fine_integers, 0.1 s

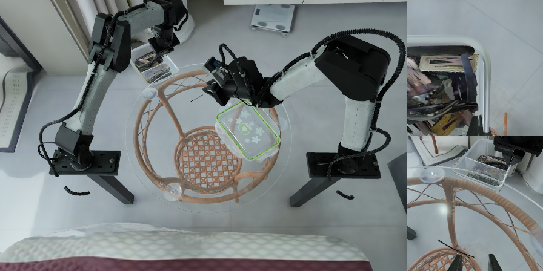R 257 18 51, 43 74 -51, 86 -50 0, 24. L 479 198 -35, 16 19 -97, 57 -82 -7, 2. Camera -294 8 811, 44 2 -90, 2 -100 -2
25683,1798,5136,-20559,-11772,-11689,2369,47887,19842,-3541,-28549,-8806,-3203,173

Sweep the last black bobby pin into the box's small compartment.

25606,2308,5270,-21165,-10698,-12452,2408,47863,19632,-4031,-28608,-8955,-3137,0
